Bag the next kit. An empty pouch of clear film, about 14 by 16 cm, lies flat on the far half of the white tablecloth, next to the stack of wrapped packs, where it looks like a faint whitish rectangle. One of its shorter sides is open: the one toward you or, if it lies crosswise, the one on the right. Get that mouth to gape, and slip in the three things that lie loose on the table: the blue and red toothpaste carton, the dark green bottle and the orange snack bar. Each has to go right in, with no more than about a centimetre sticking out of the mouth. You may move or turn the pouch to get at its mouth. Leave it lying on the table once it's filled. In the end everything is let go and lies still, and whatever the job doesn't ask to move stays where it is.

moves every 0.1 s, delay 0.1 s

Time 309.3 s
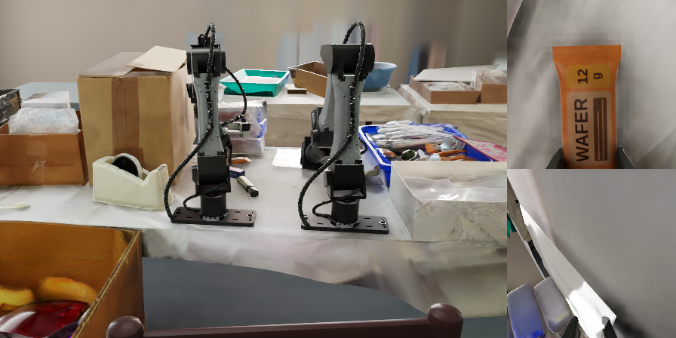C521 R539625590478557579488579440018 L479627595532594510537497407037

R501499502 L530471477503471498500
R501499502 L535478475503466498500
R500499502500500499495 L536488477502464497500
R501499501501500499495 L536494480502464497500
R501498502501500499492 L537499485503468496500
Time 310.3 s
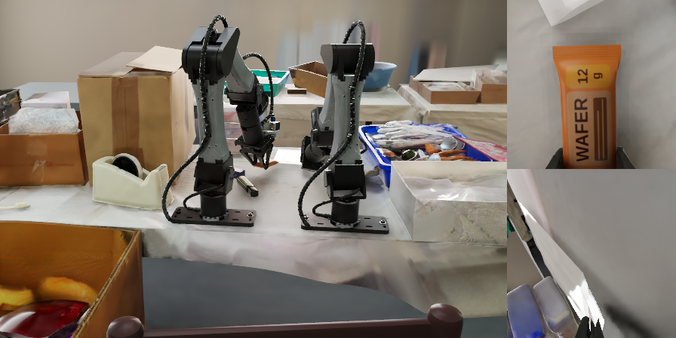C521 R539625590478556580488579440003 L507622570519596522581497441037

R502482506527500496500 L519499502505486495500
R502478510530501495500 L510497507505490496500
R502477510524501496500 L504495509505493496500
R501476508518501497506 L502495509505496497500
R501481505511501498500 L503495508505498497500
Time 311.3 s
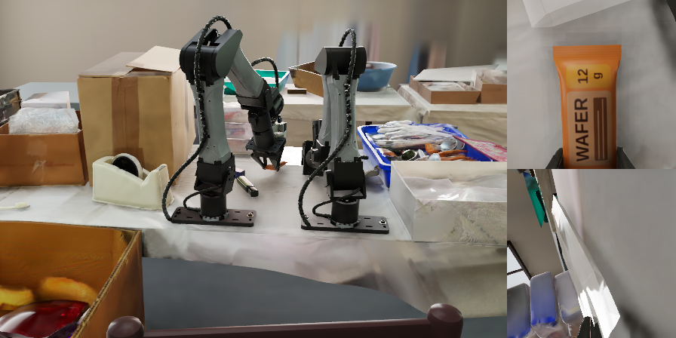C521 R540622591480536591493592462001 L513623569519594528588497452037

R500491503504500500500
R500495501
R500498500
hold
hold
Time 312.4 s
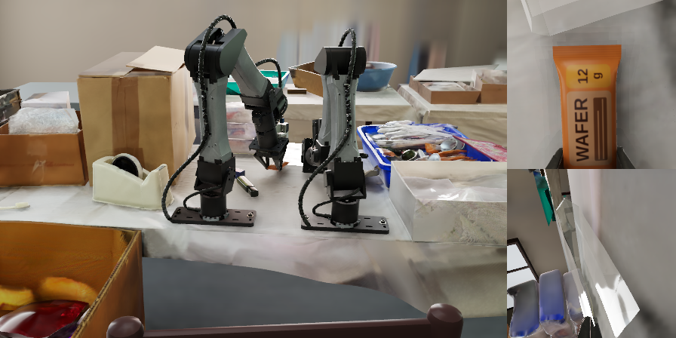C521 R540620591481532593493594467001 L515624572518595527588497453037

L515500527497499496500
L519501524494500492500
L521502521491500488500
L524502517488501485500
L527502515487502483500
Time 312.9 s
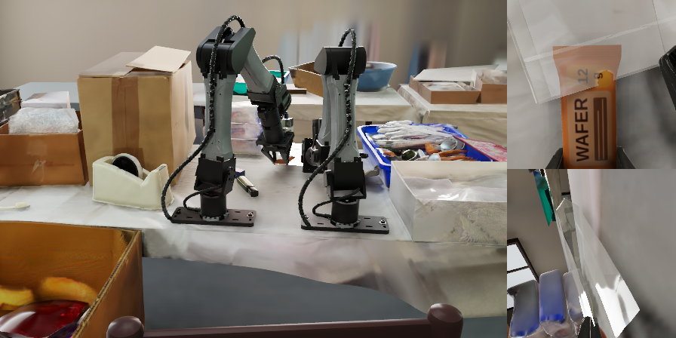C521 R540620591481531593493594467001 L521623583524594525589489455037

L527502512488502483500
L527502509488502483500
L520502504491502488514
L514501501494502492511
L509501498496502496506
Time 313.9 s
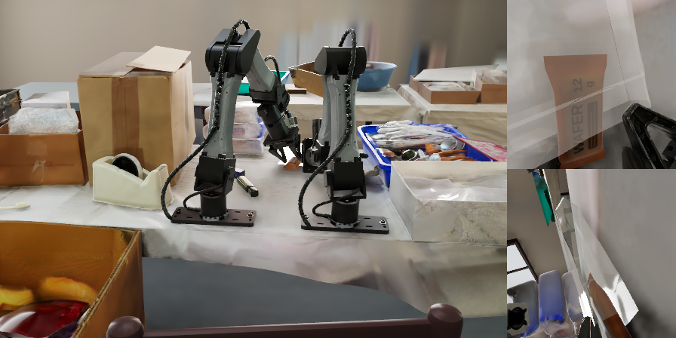C521 R540620591481532593493594466001 L530624588542590512584467457048

L502502499
R500498501
R500498501
R500498501
R499498501
R499498501
R499498501
R500498501
R500498501
R500498501
R500498501
R500498501
R500498501
R499498501
R499498501
R499498501
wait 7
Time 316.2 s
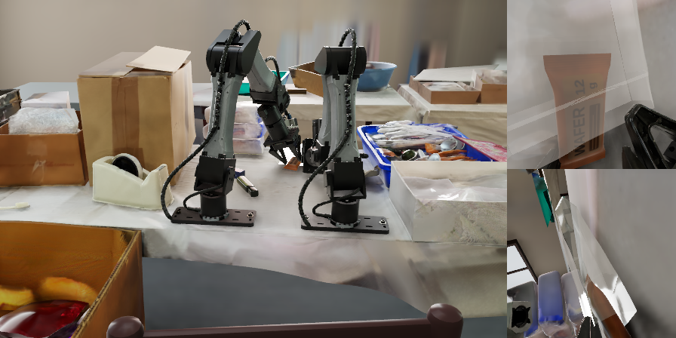C521 R540620591481532593493594466001 L530624587542590510584466457048

hold
hold
hold
hold
hold
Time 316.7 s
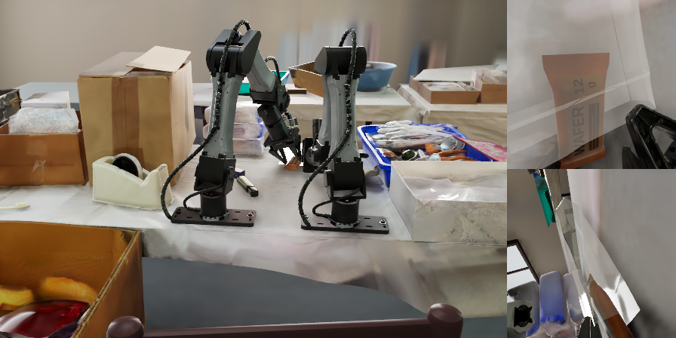C521 R540620591481532593493594466001 L530624588542590510584466457048

L495498490
L490496480
L483490466501493504500
R501502499 L477481457502486508500
R501503498 L472471456505476514500
R501503498 L468469455506468519500
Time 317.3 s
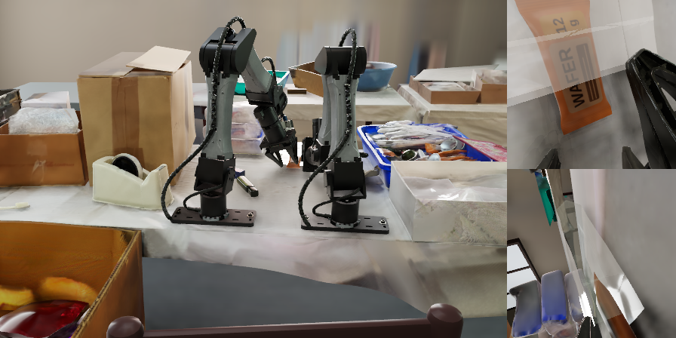C521 R540619592481531593493594467001 L526622578539591513587468462048

R501503498 L461475451504462523500
R501503498 L453482447502457525500
R501503498 L445492443501456524500
R501503498 L439500440500455523500
R501503498 L437510439500459519500
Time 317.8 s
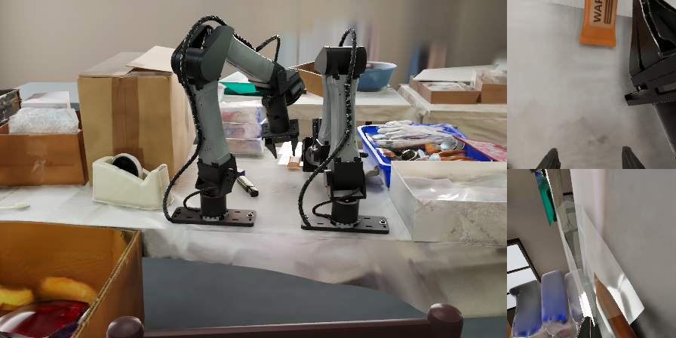C521 R540619592481531593493594467001 L520610558515595528599486495048

R500503498 L438516440500462515500
R500503498 L444517449501468512500
R500503498 L451515458502473510500
R500502499 L463508476503480508500
L471504488503486508500
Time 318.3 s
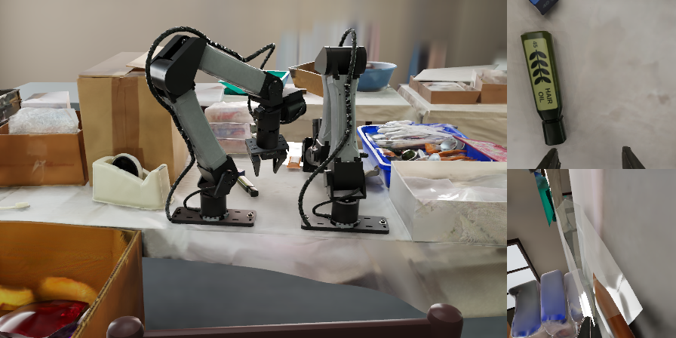C521 R540619591481531593493594467001 L507615538497596527596495529048

L476501496504491508500
L479501498504495508500
L479501499503497508500
L480501499503498508500
L482501499502499507500
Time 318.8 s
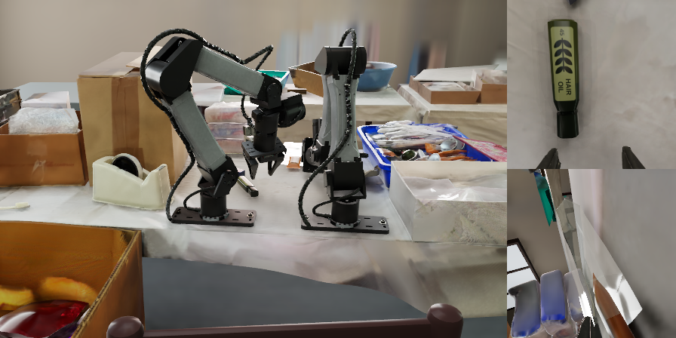C521 R540619591481531593493594467001 L504615536493596527593496537048

L488500500502499505500
L493500500501499503500
L497500500
hold
hold
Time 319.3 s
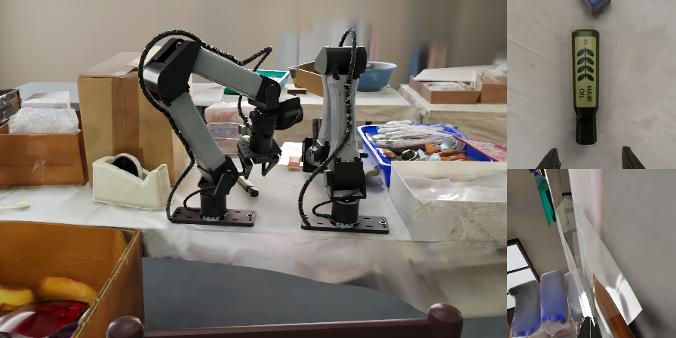C521 R540619591481531593493594467001 L501615536487595529592501538048

hold
hold
hold
hold
hold
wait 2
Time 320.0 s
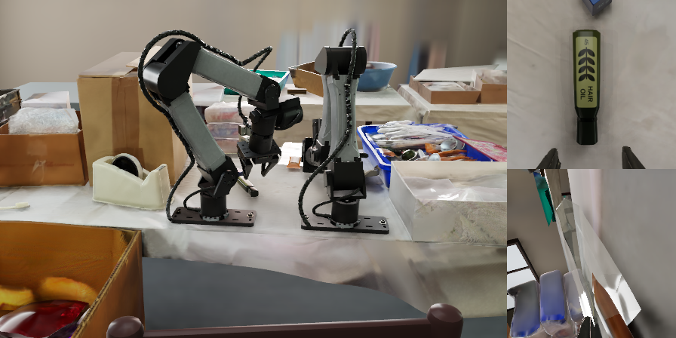C521 R540620591481532593493594467001 L500615536487595529592501538048

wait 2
L500510499
L498519497500501499500
L498525497
L502524500
L507519504502501497500
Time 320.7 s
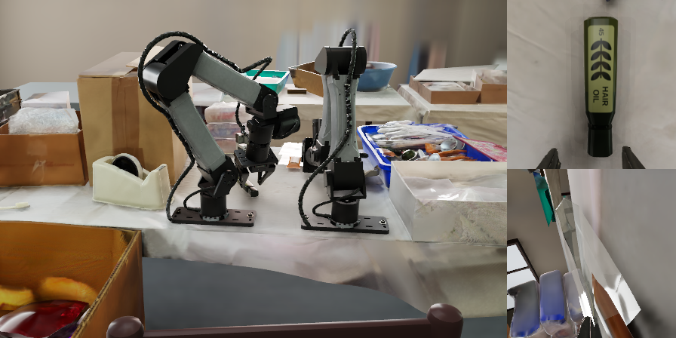C521 R540620591481532593493594466001 L498621534485595528592503538048

L508517505502501497500
L507511504501501498495
L506505504501501498495
L506501503501501499491
L504501502500501499491
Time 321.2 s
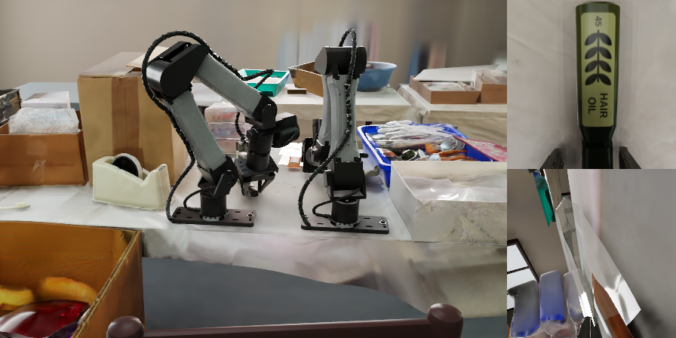C521 R540620591481532593493594466001 L499626534487595529592500538042

L502501501500501500492
L502501501
hold
hold
hold
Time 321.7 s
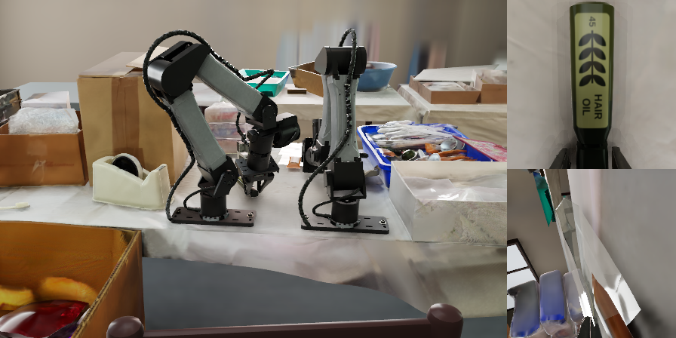C521 R540620591481532593493594466001 L499627535488595530592500538033

hold
L500500500500500500495
L500500500500500500495
L501500500500500500491
L500500500500500500491
L500500500500500500491
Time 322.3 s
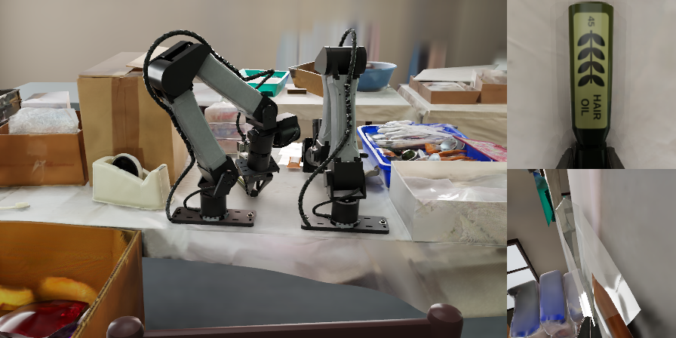C521 R540620591481532593493594466001 L499627535488595530592500538025

L500499500500500500491
L500500500500500500495
L500500500500500500495
L500493500500500500495
L500486500500500500506
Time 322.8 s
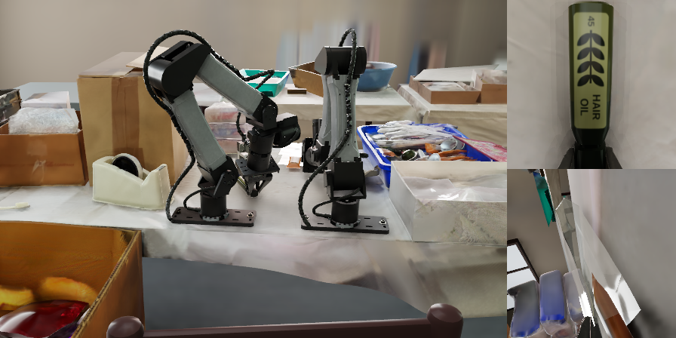C521 R540620591481532593493594466001 L499627535488595530592500538023

L500479500
L502473501
L501479501
L499487499
L498494498
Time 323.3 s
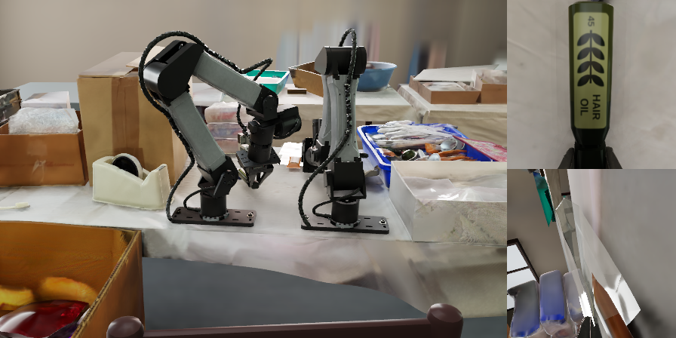C521 R540620591481532593493594466001 L500621535488595530592499538023

L499495499
L501495501
L501495501
L502495502
L502496502
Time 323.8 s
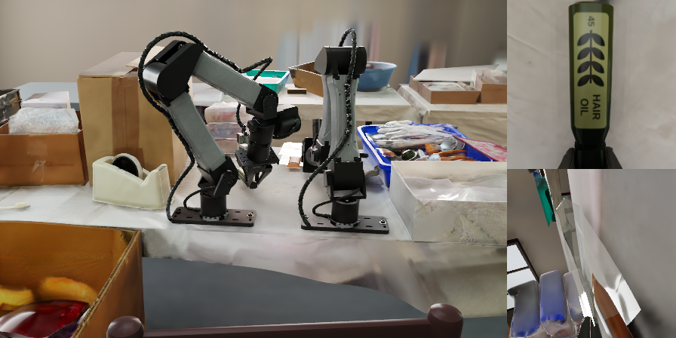C521 R540620591481532593493594466001 L499620535487595529593501538023

L501498501
hold
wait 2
L504499508500509500500
L509499516500519500500
L516498526500530500500
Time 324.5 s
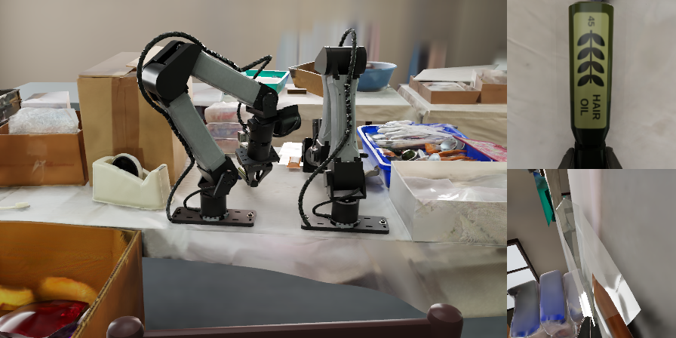C521 R540620591481532593493594466001 L500620535488595529594501534023

L523498534501537499500
L529501542501540499500
L534505547502540499500
L536508550503535498500
L537508552504530496500
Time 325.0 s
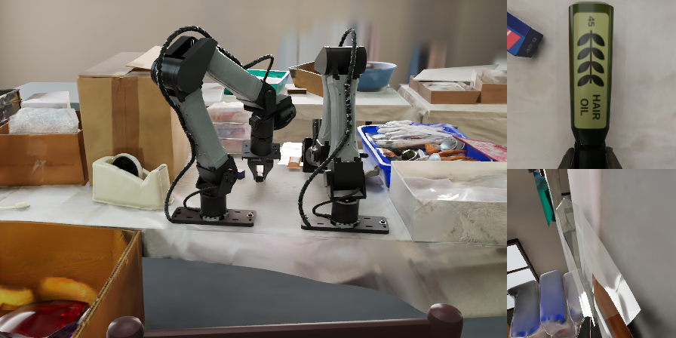C521 R540620591481532593493594466001 L505621547497596528600504498023

L532506547505521495500
L528503542505514495500
L522501536505508495500
L518501533504504496500
L514501531503502496500
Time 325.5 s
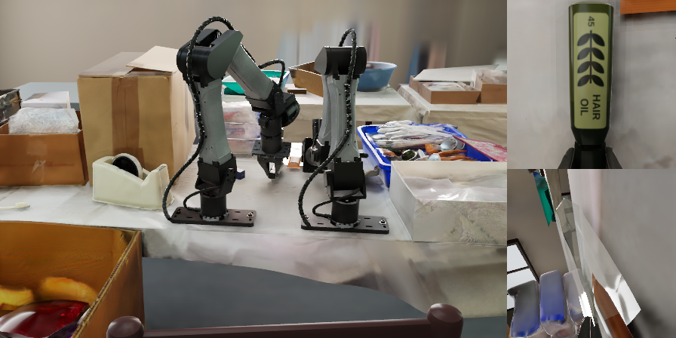C521 R540620591481532593493594466001 L514624561505596529597502477023

L512501530503501496500
L511500529502501495500
L510500529502501494500
L512500533500502489500
L514500537498503484500
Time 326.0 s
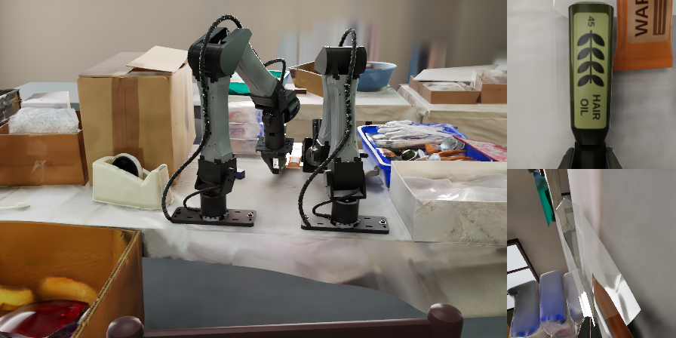C521 R540620591481532593493594466001 L517624570508596529597499477023

L518500538497504482500
L522500537497506481500
L528500532497508482500
L530501529498509484500
L528501525498509486500
